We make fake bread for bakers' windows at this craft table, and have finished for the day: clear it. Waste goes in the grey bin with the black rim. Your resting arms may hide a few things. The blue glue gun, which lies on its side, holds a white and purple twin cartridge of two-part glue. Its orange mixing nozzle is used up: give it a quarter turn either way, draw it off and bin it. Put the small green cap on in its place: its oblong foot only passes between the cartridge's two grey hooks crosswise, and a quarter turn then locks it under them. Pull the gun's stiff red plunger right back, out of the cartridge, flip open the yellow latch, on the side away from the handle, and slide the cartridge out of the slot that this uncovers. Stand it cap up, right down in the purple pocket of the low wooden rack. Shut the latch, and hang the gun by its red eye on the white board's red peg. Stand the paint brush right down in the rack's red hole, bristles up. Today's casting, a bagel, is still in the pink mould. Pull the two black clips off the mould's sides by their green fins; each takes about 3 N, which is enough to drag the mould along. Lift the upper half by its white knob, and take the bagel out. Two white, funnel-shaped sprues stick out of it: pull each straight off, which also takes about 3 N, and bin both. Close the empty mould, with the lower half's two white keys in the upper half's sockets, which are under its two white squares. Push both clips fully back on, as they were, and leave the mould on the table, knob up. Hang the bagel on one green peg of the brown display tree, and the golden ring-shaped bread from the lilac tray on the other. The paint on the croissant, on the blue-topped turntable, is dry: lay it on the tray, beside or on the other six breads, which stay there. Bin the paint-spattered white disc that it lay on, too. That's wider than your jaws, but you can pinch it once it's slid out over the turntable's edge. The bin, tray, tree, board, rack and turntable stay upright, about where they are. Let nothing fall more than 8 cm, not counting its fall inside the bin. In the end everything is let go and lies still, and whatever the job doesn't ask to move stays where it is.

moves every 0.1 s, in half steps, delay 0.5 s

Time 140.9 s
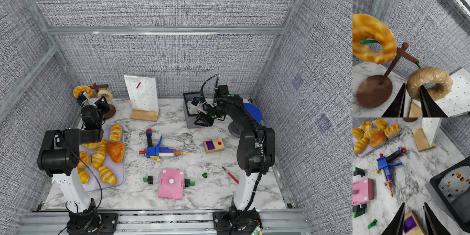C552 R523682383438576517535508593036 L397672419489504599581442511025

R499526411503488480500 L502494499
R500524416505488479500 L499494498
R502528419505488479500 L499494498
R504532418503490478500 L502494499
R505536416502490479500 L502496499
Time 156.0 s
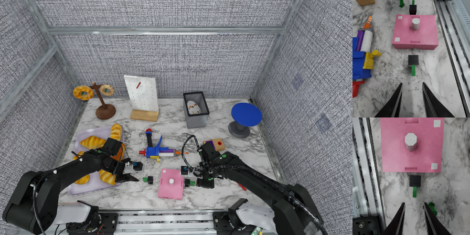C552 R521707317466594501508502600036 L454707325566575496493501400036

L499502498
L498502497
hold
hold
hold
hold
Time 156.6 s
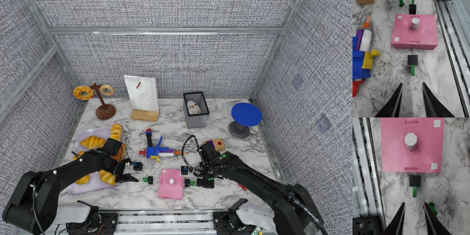C552 R521707317466594501508502600036 L454707324565576496493500400036

hold
R492514503 L514512509503498498500
R485528506501504502500 L528522517508496497500
R481544504 L533534508503498498500
R480552503500506500500 L534542499500500500500
R482542509500506500500 L530536503
R482532513503508500500 L526528508
R488518517506506501500 L518514517
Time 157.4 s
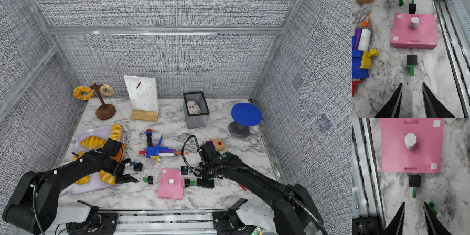C552 R521708317465594501507502600036 L455709324566575496493500400036

R492510513506506501500 L512508516
R497506512504504499500 L507504512
R500506510 L504506509
R502506506 L504506505
R504508505 L502506503
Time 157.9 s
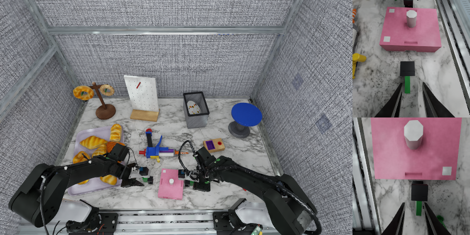C552 R518715316465594499509504600036 L460715322565576494492499400036

R504506505 L502504503
R502506503
R501502502500502497464 L501502502500500500464
R500500500500500500464 L500500500500500500464
R500500500500500500486 L500500500500500500485
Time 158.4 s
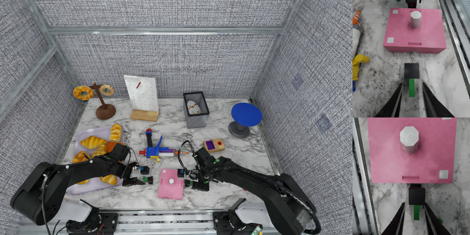C552 R517716317464593501510503599036 L460715323565575496493500400036

R500500500500500500494 L500500500500500500493
R500500500500500500494 L500500500500500500493
R500500500500500500494 L500500500500500500493
R499496496 L506494498
R497490492 L510490497
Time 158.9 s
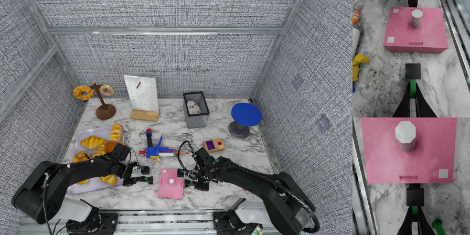C552 R517716318465594502511502599007 L460715324565575496493500400008

R493492488500498500494 L519492496500502500493
R492494483 L523492498
R494494489 L518492501
R500494493 L519492506500500500493
R502494499 L519492509
R502494499 L522492509
R500494497 L522494509502502499493
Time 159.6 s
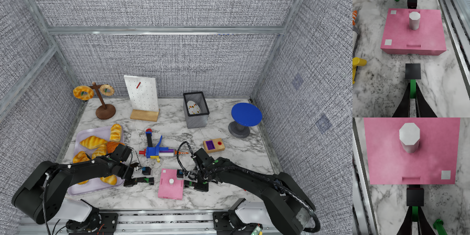C552 R516716316466594501509502600008 L463715322565576494492499400008

R500494497 L522494509
R500496497 L523494511
L517494510
L511494512
L507494512
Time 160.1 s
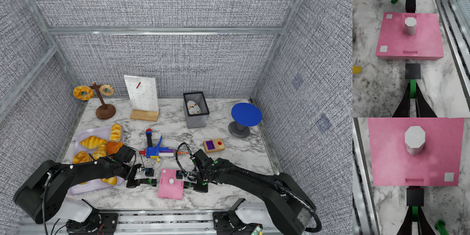C552 R516716316466594501510502599008 L466715321565576493491498400008

L506494511
L504494509
L503494508
L502494506
L502494503
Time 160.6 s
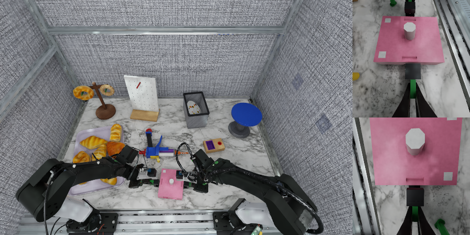C552 R516715316465594502510502599008 L468715321565575492490498401008

hold
hold
hold
R498500501 L502500499
R494502502500500503493 L503500498
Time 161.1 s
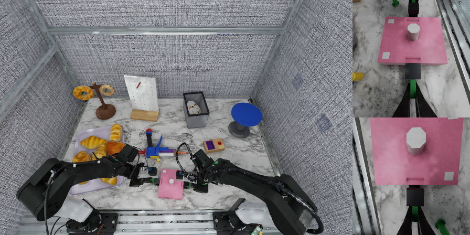C552 R516716316466594501510502599008 L468715322565576494491500400008

R494502502 L503500498
R494502502 L503500498
R494500502 L503500498
R494500502
R493500500 L506500498
R493500500 L506500498
R493502500 L507500500
R493502500 L506502501
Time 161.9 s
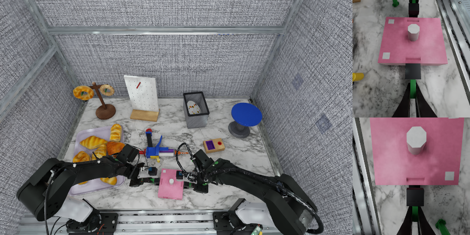C552 R516716316465594502510502599008 L468715322565576493491499400008

R493500500 L504502502
R493498500 L504502502
R494496502 L504502502
R494498502
R492496503 L505502504503500500493
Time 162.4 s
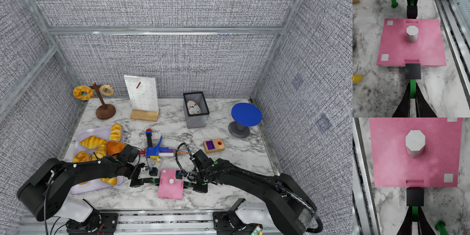C552 R515716316465594502510502599008 L469715322565576493490499400008

R488496504 L508500501
R486494505501500504493 L511500502
R482494506 L510500503
R480494507 L510500503502500499493
R476494508 L512498503
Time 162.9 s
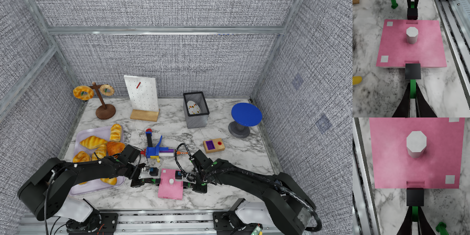C552 R515716315465594501510502599008 L470715322565575493490499400008

R474494509 L515496504
R474492509504498505493 L515496504
R477494509504498505493 L514496505
R478494511504498505493 L514496505
R480494510504496505493 L514496505
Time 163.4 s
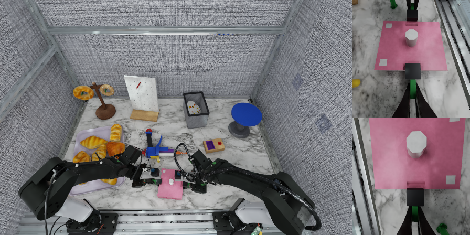C552 R514716315465594501511503599008 L471715321565575493490500401008

R478494511505496506493 L514496505
R478494511505496506493 L514496505
R478494511505496506493 L514496505
R478494511505496506493 L514496505
R478494511505496506494 L514496505
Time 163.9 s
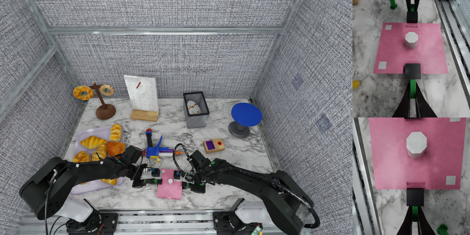C552 R513716315466594501511503599008 L472715321565576493490499401008

R478494511505496506494 L514496505
R478494511505496506494 L514496505
R478494511505496506494 L514496505
R478494511505496506494 L514496505
R476494511505496506494 L510496507502502496493
R473492510506496508494 L506494508504504495493
R470492510506496508494 L508494507504504495493
R467492512504496509494 L508494507502504496493
R464490512506496511493 L508494507
R461490511506496511493 L508494507
R462490513507496512493 L508494507
R462490513507496512494 L509494506501502494493
R462490513507494512493 L509494506502502493493
R462492513507494512494 L509494506502502493493
R462492513505494514493 L509494506502502493493
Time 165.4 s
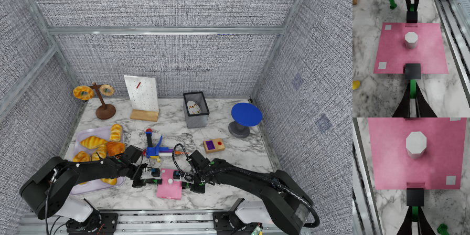C552 R513716315467594501512503599008 L471715321565576492489499401008

R464492512505494514493 L509494506502502496493
R464490512505494514494 L509494506502502496493
R464490512505494514493 L509494506502502493493
R464492512505494514493 L509494506501502494493
R462492513505494514493 L509494506501502494493
R464492512505494514493 L509494506502502496493
R462490513505494514493 L509494506504502495493
R476492511504494512493 L509494506504502495493
R487494510506496511493 L509494506
R495496506504496509493 L509494506
R505496504503498508493 L509494506504502495493
R505496504503496508493 L509494506
R504496502502496506493 L509494506
R501496502501496504493 L508494504
R500496503 L507494502
R497496502 L506494501
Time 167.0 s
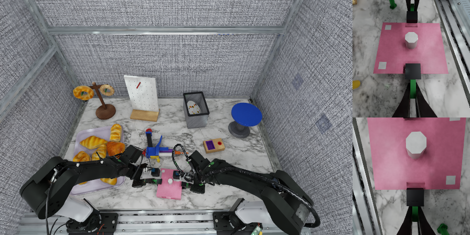C552 R513716315466594502512502599008 L471715321565576492489499401008

R496496501 L506494501
R493496500 L506496501
R493496500 L504496499
R491496502 L504496499
R490496503 L504496499
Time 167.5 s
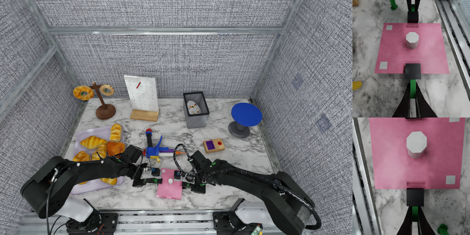C552 R514716315465594502512503599008 L472715322565575493489500401008

R490496503 L504496499
R491496504 L504496499
R486494505 L507494500
R482494506504498505494 L507494500499504496493
R478492507502498506494 L507494500
R473492507502498506494 L507494500
R472492509503498508494 L507494500
R467490509503498508494 L507494500
R463490510504496509494 L507494500
R460490513506496511493 L507494500
R455490513507496512494 L507494500
R451488514505494514494 L507494500
R451488514506494515494 L507494500
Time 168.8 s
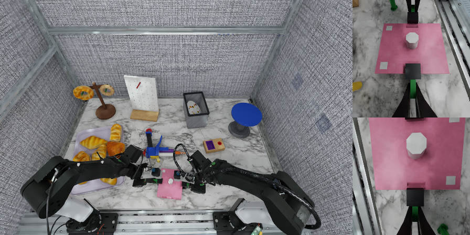C552 R514716315465594502513503599008 L472715322565575493489501401008

R458488514505496514494 L507494500
R471488511506498511493 L504494499
R472488513506498511494 L504494499
R472488513506498511494 L504494499
R472488513506498511494 L504494499
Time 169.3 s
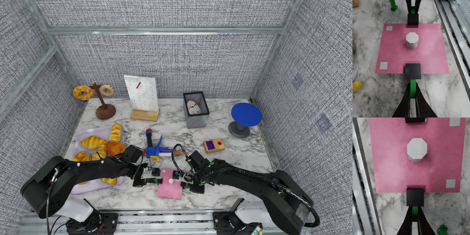C552 R511716315465594501511503599008 L472715322566575493488501401008

R472488513506498511494 L504494499
R472488513506498511494 L504494499
R471488511506498511494 L504494499
R471488511506498511494 L504494499
R472488513506498511494 L504494499
R472488513506498511494 L504494499
R480492510503500508494 L502498499499502498493
R488494507502500506494 L499500498500500500493
R494498505501500502494 L499500498500500500537
R501500502 L499500498500500500537
R501500502500500500538 L496502498498500501526
R500500503500500500537 L486510498498496507500
R501500502500500500526 L482514496497496510500
L482514496497496510500
L484514495497496510500
L485512496499498508500
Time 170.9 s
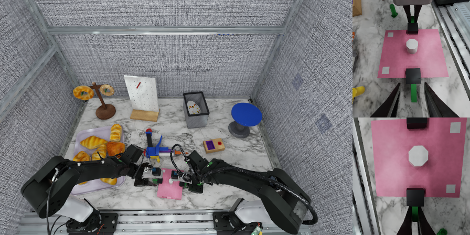C552 R511716316465594501511503599018 L474714322569572493486503401044

R523486481492496493500 L488510497499498506500
R540472460483492488500 L492508499
R547466455482490486500 L494506499
R524444482494490499500 L474496482490502507500
R503432508503490510500 L454486465484504512500
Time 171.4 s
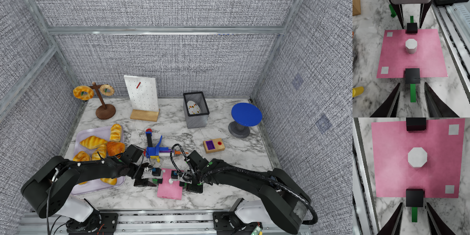C552 R511716316464593502511502599044 L474714322567573492487501401044

R488424524511492519500 L443476453478504514500
R489432543512492526500 L460456483488496507506
R497446550509492528500 L478444517496488501506
R503454558507492530500 L491430549504480495500
R497464540505490524500 L499444546505482494500
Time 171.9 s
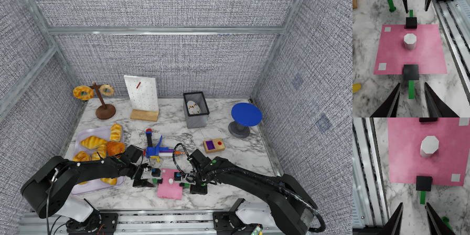C552 R515710312466594496507507600044 L470715320564576490487498401044

R497466547506492525500 L500458537499478498500
R500464560506496528500 L501472532492472503500
R505462574507500530500 L502472536491468504500
R508462581509504528500 L502470543494464505500
R511464579509504526500 L502472543494462505500
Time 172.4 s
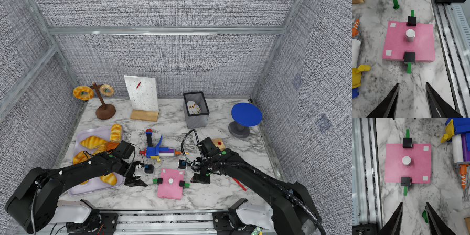C552 R515701322453588502508502600044 L464707322563577493494497400049

R514466576508506524500 L502474543494462505500
R517468580506506525500 L503474545494460505500
R516468582506504525500 L503474545494458505500
R514470576506504525500 L503476545495460504500
R509468566508500524500 L503476548494456505500
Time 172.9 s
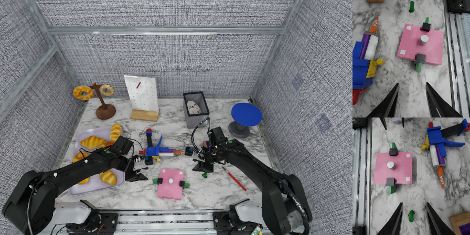C552 R518697336440580506513502599044 L463703328561579501512493401049

R504466556508498524500 L504476552492454506500
R500470537506498518500 L504478556490450507500
R495478521505498514500 L504484556489448508500
R494484505502496509500 L502492553489446508500
R494486502502496506500 L501492552489446508500
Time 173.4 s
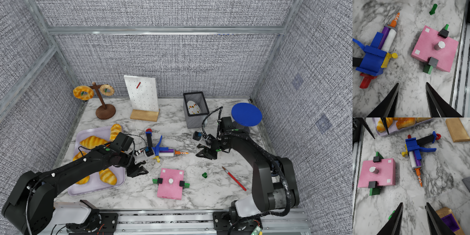C552 R523694352431572512520502598044 L462701334555583512535490407049

R496488501 L499492553489446508500
R498490501 L499492556489446508500
R498492501 L501494554490446510500
R500496500 L499498553490446510500
L500500550490446510500
